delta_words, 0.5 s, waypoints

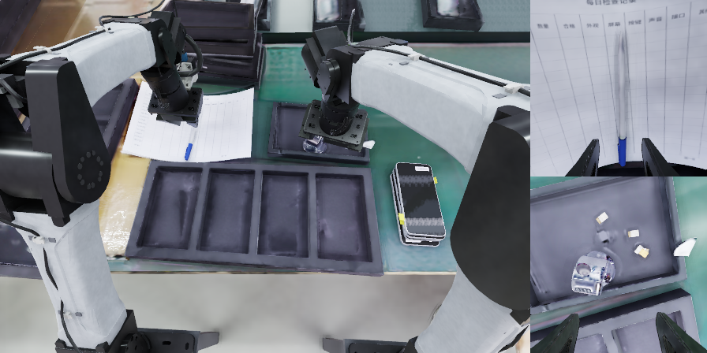R 129 483 344, 12 96 25, 94 -3 -33, 70. L -189 513 418, 0 99 15, 99 1 -11, 39. Camera 572, -1 88 47, 100 2 0

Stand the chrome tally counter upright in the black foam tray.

R left 36 up 6 away 7 tipaway 12 cw 12 tipright 5 close 1 L right 0 close 1
